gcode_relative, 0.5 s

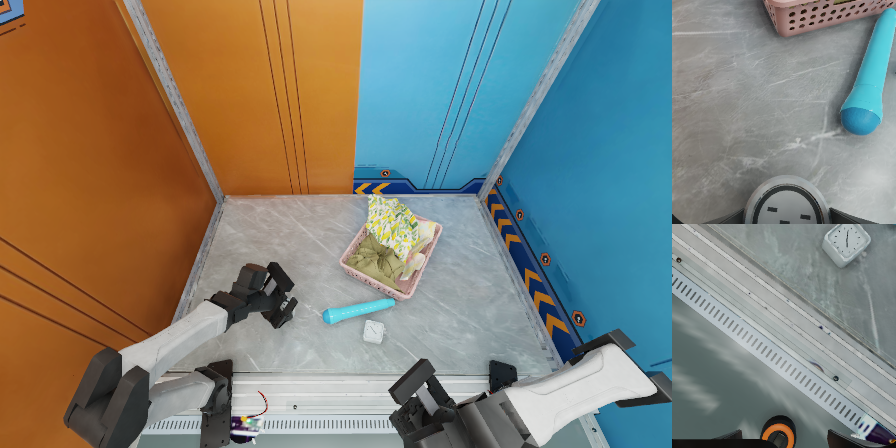R -72 -120 162, 26 24 -94, 61 -79 -4, 74. L 234 232 62, 40 -53 -75, -78 -63 3, 68. Camera -107 62 879, 64 1 -77, 0 -100 -1

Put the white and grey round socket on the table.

T1 G91 G1 X-22.7 Y-7.8 Z-11.4 A-1.8 B3.0 C-4.6 S74.0
T2 G91 G1 X50.8 Y16.6 Z-1.9 A0.1 B0.0 C7.4 S27.2
